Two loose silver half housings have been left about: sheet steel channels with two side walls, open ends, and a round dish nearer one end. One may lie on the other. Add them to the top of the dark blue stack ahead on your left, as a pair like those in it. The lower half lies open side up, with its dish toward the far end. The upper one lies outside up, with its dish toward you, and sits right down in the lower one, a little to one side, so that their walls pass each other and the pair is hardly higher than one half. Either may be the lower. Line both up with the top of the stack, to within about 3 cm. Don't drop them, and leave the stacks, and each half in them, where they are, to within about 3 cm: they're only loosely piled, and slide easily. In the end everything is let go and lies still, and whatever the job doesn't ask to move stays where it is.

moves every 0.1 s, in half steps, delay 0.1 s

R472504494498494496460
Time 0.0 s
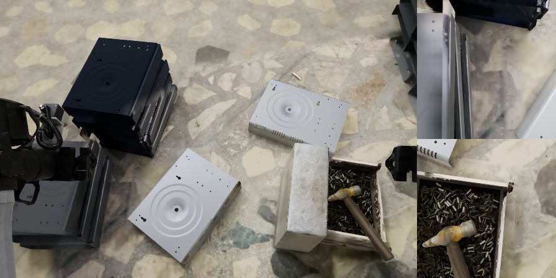C561 R595644310497591541600505495092 L422639319503588547600501492092

R441506486496486492460
R443502483498488492478
R441496478499490490500
R436498474499490490500
R426502470499488488500
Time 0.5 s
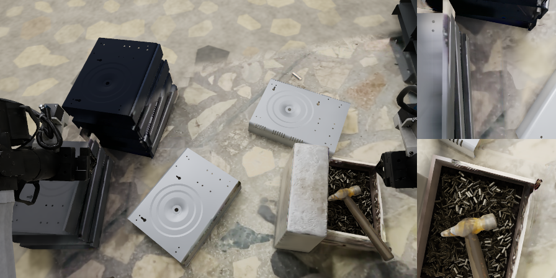C561 R583646308496592538600502507050 L422639319503588547600501492092

R455500477499496490500
R457500479501496490500
R449502477503492490500
R430506472505486488500
R455500479506494492500
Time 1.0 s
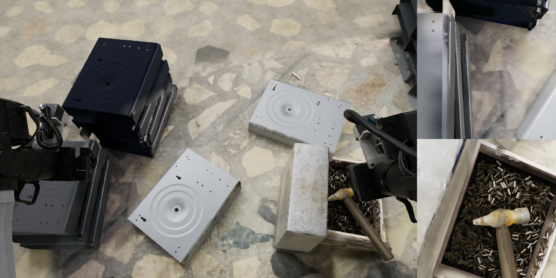C561 R569649304497594535598495521050 L422639319503588547600501492092

R457500483508494492500
R449502481509492491500
R432506476511486489500
R457500487512494493500
R457500487514494493500
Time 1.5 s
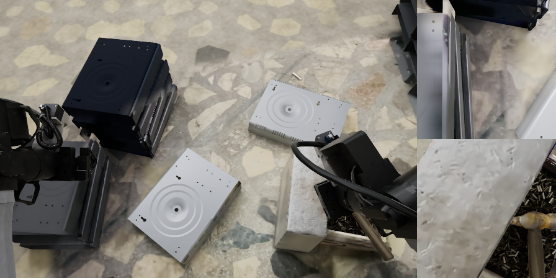C561 R555651299498593536593489535050 L422639319503588547600501492092

R447504485516490493500
R433508478516484493500
R457504489512494495500
R455506489514494495500
R445512485516490495500
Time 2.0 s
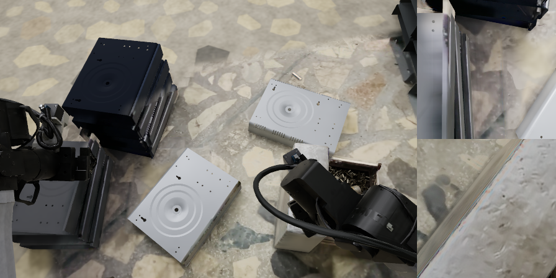C561 R543653295496591541588483545050 L422639319503588547600501492092

R431516478518484493500
R455510487514492495500
R455510489516494495500
R447512483520490497500
R432518476522486495500
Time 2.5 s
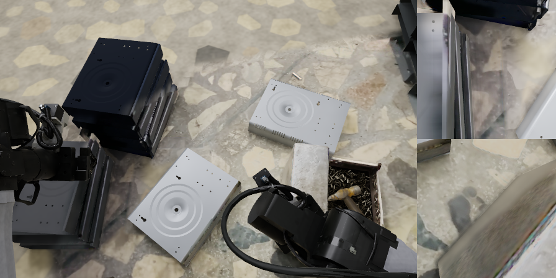C561 R530657290493588548581477554050 L422639319503588547600501492092

R455512485516492495500
R455510487518492497500
R447512483522490499500
R434518474524484497500
R457514485520490495500
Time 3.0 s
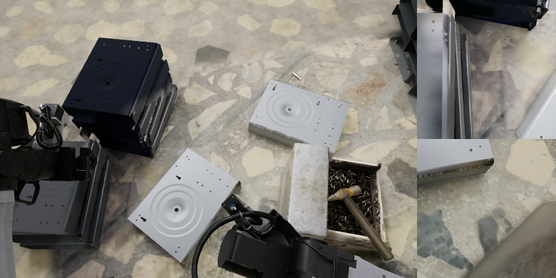C561 R516662285488583555573470562050 L422639319503588547600501492092

R457512487522492495500
R447512483524490499500
R432522476526486496500
R455516485522490495500
R457516487522492495500
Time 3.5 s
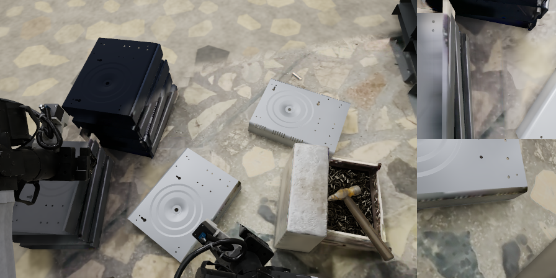C561 R504667280483577562564461566050 L422639319503588547600501492092

R447516485526490496500
R433524478528486494500
R457518487524488493500
R457520491523490491500
R449520491525488490500
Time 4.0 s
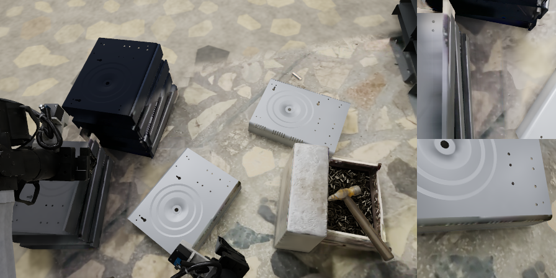C561 R492673276479570568558453566050 L422639319503588547600501492092

R433532484527486488500
R453518489523490491500
R451512493524492493500
R440512496524492497500
R427524492526490492500
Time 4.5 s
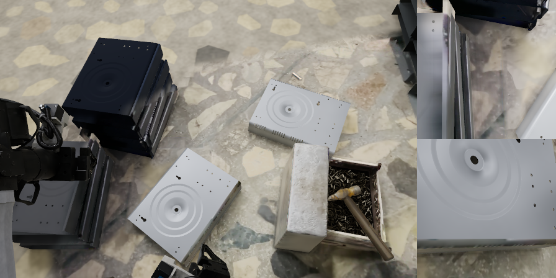C561 R482682273478564574550443565050 L422639319503588547600501492092

R447512493520490493500
R448512495520492495500
R442510498520492497500
R440522498520494495500
R452522497519494491500
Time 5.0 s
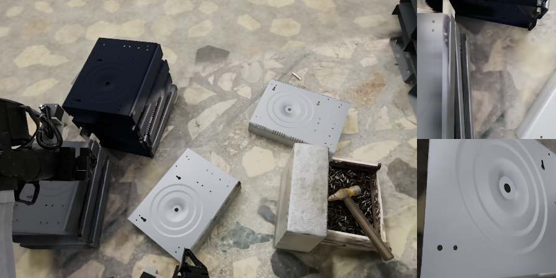C561 R472691273477558578544435562050 L422639319503588547600501492092

R456510497516496495500
R460500498514496499500
R464496498512496501500
R470496498512496499500
R472494498512498499500
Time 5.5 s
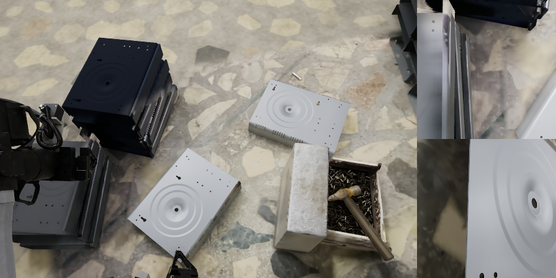C561 R467698273478555580538429559050 L422639319503588547600501492092

R472494496510498501500
R472494496510498501500
R474492496510498501500
R474492496508498502500
R478488495508498504500
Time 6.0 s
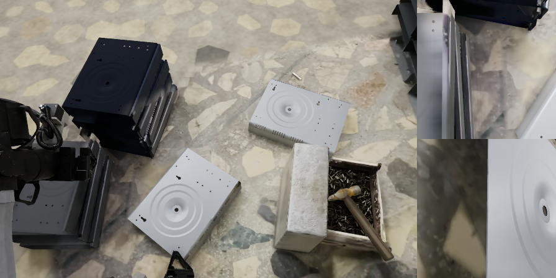C561 R465701274478553582536427558050 L422639319503588547600501492092

R480484495506500506500
R484482495506500504500
R484482495506500504500
R486482495506500504500
R486484495506500504500
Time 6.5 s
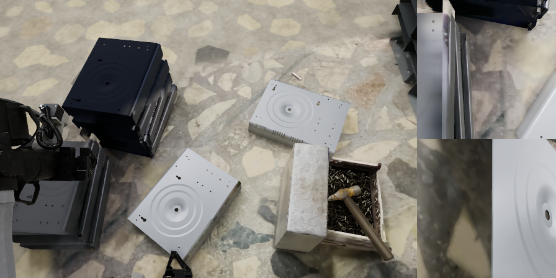C561 R463701274478553582536426557050 L422639319503588547600501492092

R490486497
R496492498
R498496500
hold
hold
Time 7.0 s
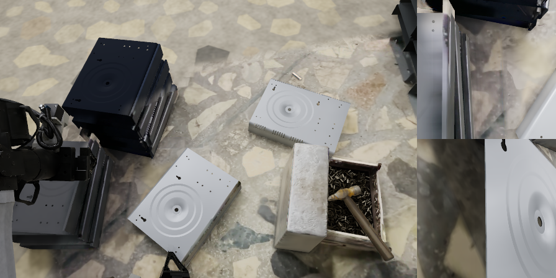C561 R462699273477550583537426555050 L422639319503588547600501492092

hold
hold
R497504514
R494508526
R491514547
R494522558
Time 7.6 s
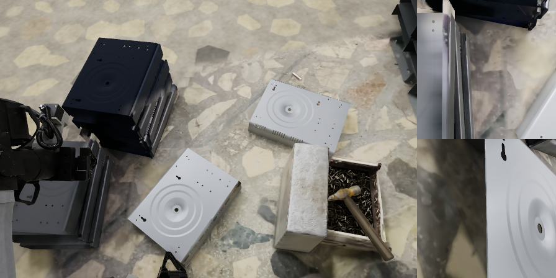C561 R460699274475549583539426555050 L422639319503588547600501492092

R501526550498498492500
R503530542497496490500
R504532536495496490500
R506538534495496488500
R508538532495498488500
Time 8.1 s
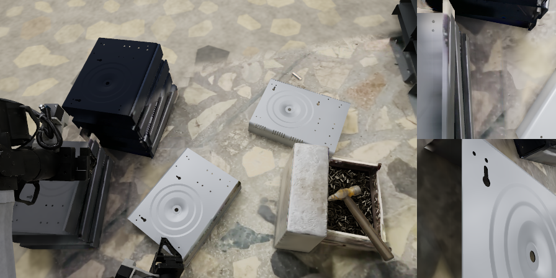C561 R457699283474547584540426554050 L422639319503588547600501492092

R508534530495498490500
R505530524496498494500
R503526524494498496500
R503526524494498494500
R503526524494498494500
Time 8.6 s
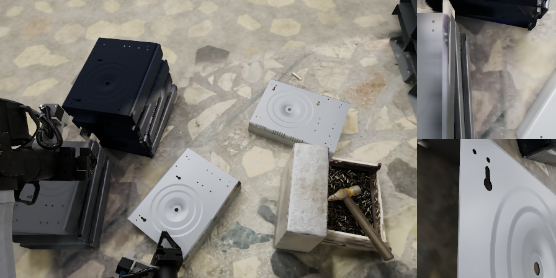C561 R456701287476548584538425554050 L422639319503588547600501492092

R501522520494498496500
R501516514
R501512510
R500510508
R501510510
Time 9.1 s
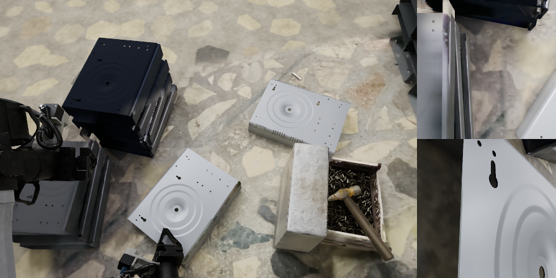C561 R457703289477549584536424554050 L422639319503588547600501492092

R501510510
R502510508
R502510504
R502508500
R504508500
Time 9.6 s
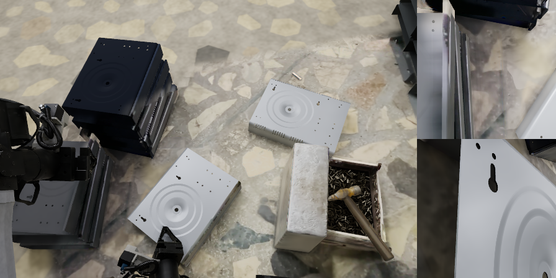C561 R456704290476550583537426556050 L422639319503588547600501492092

R506506500
R506506500
R506504500
hold
hold
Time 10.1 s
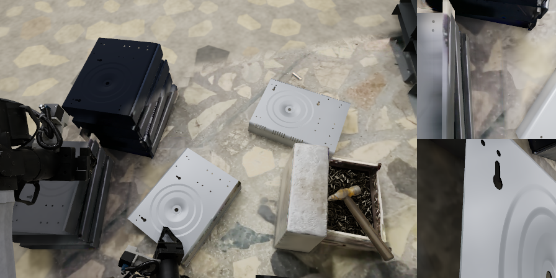C561 R457704290476551583536426556050 L422639319503588547600501492092

hold
hold
hold
R500498500502500500460
R500498500502500500460
R500500500500500500470
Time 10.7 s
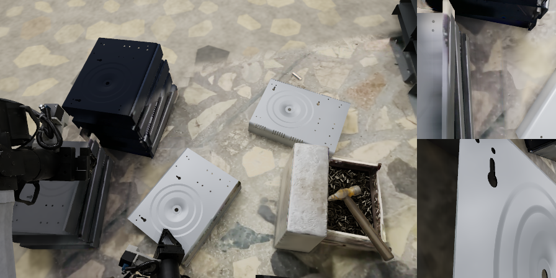C561 R457703291478549585535423553028 L422639319503588547600501492092

R494512492491498509475
R492512492489498511476
R492512492489498511476
R496494496491498511490
R498478500491498511490
R500456504491498511490
R502436508491500511490
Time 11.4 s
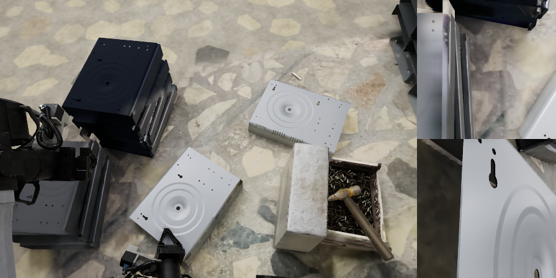C561 R459703291479548585532421552024 L422639319503588547600501492092

R505416514493500510490
R503402522497500514490
R508388532499500514490
R512382537501500512478
R510400531502500508480
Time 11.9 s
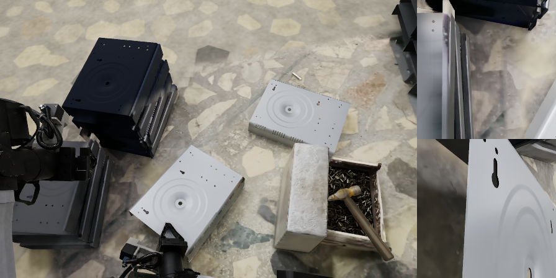C561 R461693293478552583533424556020 L422639319503588547600501492092

R514400535504500508481 L512492493506508500460
R519398541506500506483 L523482487512516497460
R516404539506500504484 L523478485514516497472
R523398545506500504485 L535466480524524497489
R527398548506500504487 L545466477530530496495
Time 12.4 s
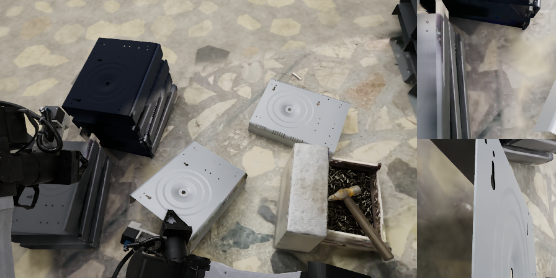C561 R465682299477552582536426557013 L424638317506587549599500489045

R523410543506498504488 L541472479526528494500
R520400539506498504489 L548470473528530494500
R520394535506498500491 L554472471534532494500
R511410523506498502492 L545478475526526496500
R505396514506496506494 L546476471526526496500
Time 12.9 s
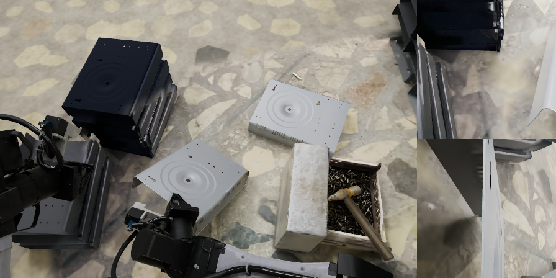C561 R470671307479552583536425556006 L431633311516576563597501475042

R500384504504496508500 L547480477528526496500
R498376500505496510500 L547484475526526496500
R504358506509498519500 L546482473526526496500
R517346515512502525497 L549484475526526496500
R521358515515504521497 L537490482518520497500
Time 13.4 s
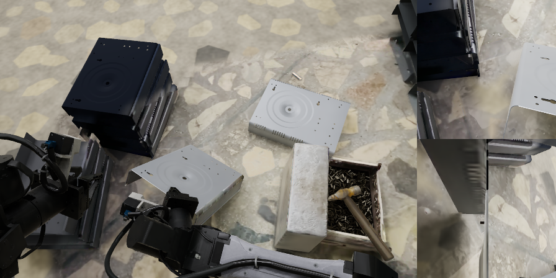C561 R469663307476558578537431562003 L439629306526564572593505463042

R531342520517506523497 L535490480518520497500
R531348520523508519497 L523492491512514499500
R533354520527508514497 L517492491510512499500
R533360520531510512497 L512492495506508500500
R535362522533512510497 L510494495506506500500
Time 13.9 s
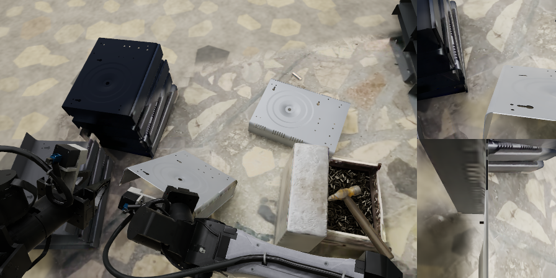C561 R468660307470561573540438568003 L443629303532558575590507456042

R536362524533512510497 L508492496506506500500
R535362522533512510497 L506492496506506500500
R548344529529514518497 L519492491512512499500
R548368529527514514497 L518494493510512501500
R554386533519516515497 L525498486512516499500
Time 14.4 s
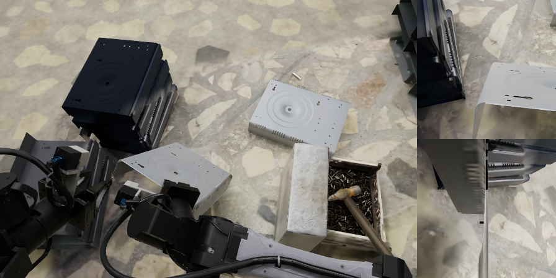C561 R469647308464555575546440566003 L445628302535555576588508453042

R552412535513516513497 L531500488516518499500
R550420535505514518497 L541504483518524499500
R550414533502512526497 L545504483518526499500
R546410527502510530497 L541508485516524501500
R546404525500508536497 L543510487516528501500
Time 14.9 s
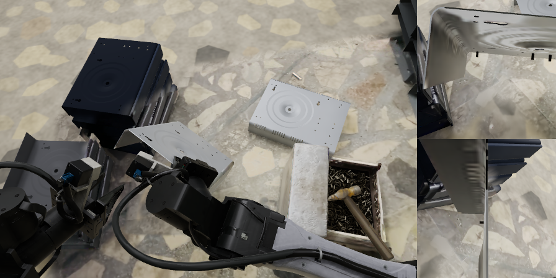C561 R477632313461549578558447562003 L452628299547544576580514442042

R548404525498506536497 L545512487516530501500
R541422524498504532497 L539512488512526501500
R540424528494502534497 L541514487512526501500
R540424530492500539497 L541512487514526501500
R527438522494500530497 L529512490510520501500
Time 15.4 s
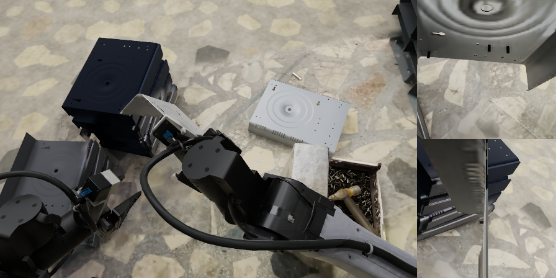C561 R484617319452543576569465563003 L461630296561536571568522430042

R527440522492496535497 L516508493504510502500
R528438528488492539497 L506502496
R526440534483488545497
R526440538481488547497
R518454533479484547497
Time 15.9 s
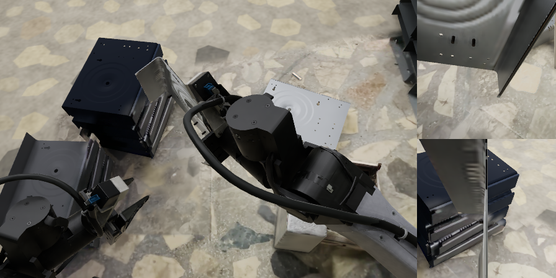C561 R492608327442539572574489566003 L464631295565535567563524426042

R508466530475480546497
R498478526471476544497
R489482525471474544497
R478496527466474542497
R470516534462472538497
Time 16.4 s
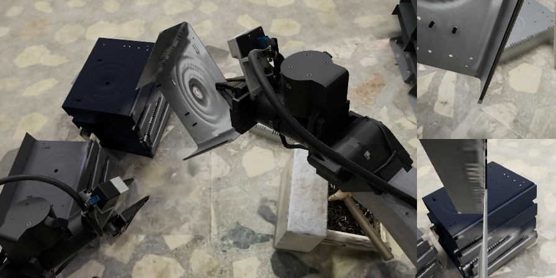C561 R498601334427531562568521570003 L464631295565535567563524426042

R462532534458472537497
R460536534458472535497
R456542531456472535497
R454548529454470533497
R450564531452468529497
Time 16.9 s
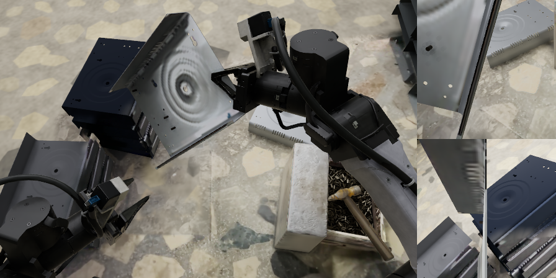C561 R494602340414523545551551570003 L464631295565535567563524426042

R446582531447468525497
R446592529449468519497
R449594523453472515497
R457588519459474511497
R467576514466480508497
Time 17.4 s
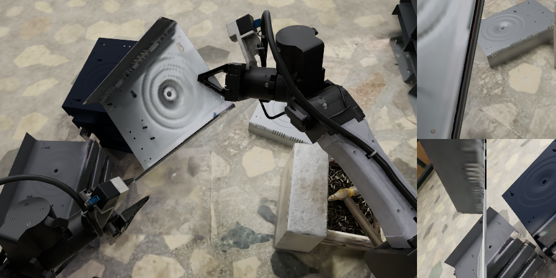C561 R487610344405517527530573562003 L464631295565535567563524426042

R473572514470484504497
R477570513474486502497
R477570515476488501497
R477570517478490501497
R479572517478490499497
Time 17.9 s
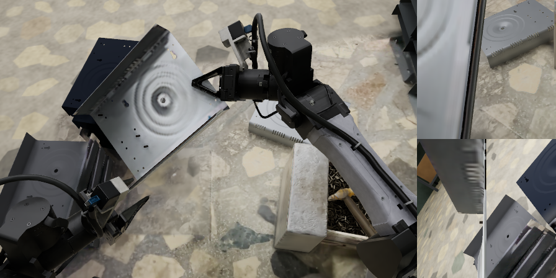C561 R484613345403514518522580557003 L464631295565535567563524426042

R481574517478490499497
R479576517478490497497
R481572517480492497497
R485566515482494497497
R487558513484494497497
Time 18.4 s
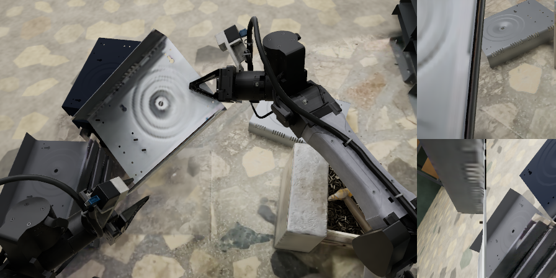C561 R482617346402513514519583553003 L464631295565535567563524426042

R489554513486496497497
R489554513486496497497
R489554513488496497497
R491552513488496497497
R494538508492498496497
